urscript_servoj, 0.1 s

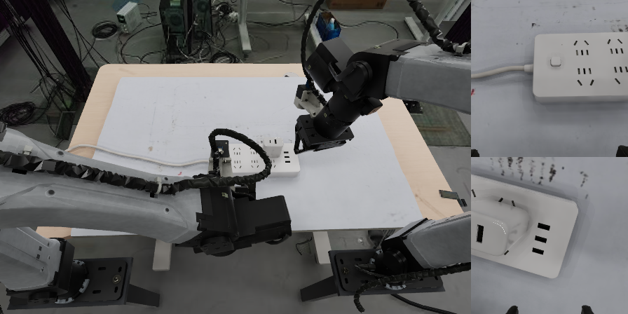R joints 26 84 59 -55 -7 13, 243 -171 99, 10 17 -98, 23 -96 -15, 43. L joints -83 100 57 -40 -49 -78, 166 23 79, 76 2 -65, 0 -100 -3, 91. Camera -72 10 559, 54 -4 -84, -4 -100 2
servoj([0.4511, 1.4606, 1.0237, -0.9643, -0.1140, 0.2326]) # right
rq_move(137) # right
servoj([-1.4404, 1.7413, 0.9903, -0.6966, -0.8515, -1.3695]) # left
rq_move(6) # left

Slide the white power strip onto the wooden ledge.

servoj([0.2630, 1.2638, 0.7269, -0.5906, -0.2939, -0.2404]) # right
rq_move(196) # right
servoj([-1.4212, 1.8624, 1.0630, -0.5955, -0.8448, -1.3219]) # left
rq_move(4) # left
